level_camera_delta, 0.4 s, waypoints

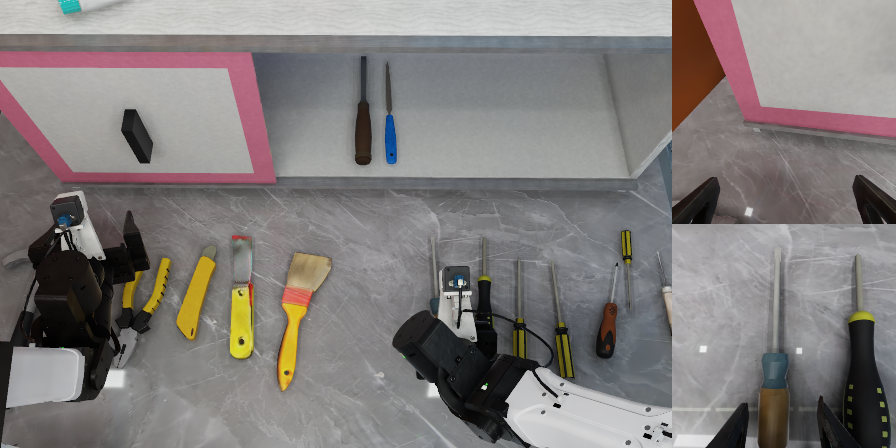R 149 856 231, 2 78 62, 100 -3 0, 50. L -347 795 364, -21 34 92, 98 8 20, 96. Camera 879, -1 91 42, 100 1 0

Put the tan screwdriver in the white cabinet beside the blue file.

R496505504505501504501 L500500500
